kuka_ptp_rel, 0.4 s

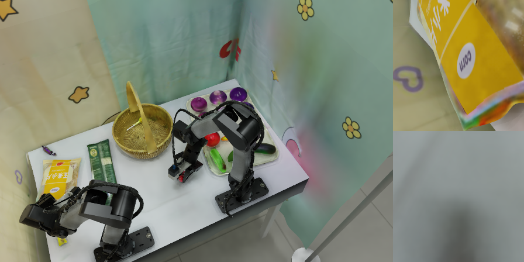R joints 25 93 40 -39 -34 -94, 162 -53 17, -26 49 -83, 88 47 1, 25. L joints 58 72 20 8 38 111, 238 418 81, 82 16 -55, -50 -26 -83, 60. Camera -417 143 1164, 54 -24 -81, -42 -91 -1

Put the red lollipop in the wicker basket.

R: PTP_REL {A1 -6.22, A2 -7.71, A3 5.35, A4 -3.41, A5 -0.87, A6 4.74}
R: GRIP(19.2)
L: GRIP(60.2)
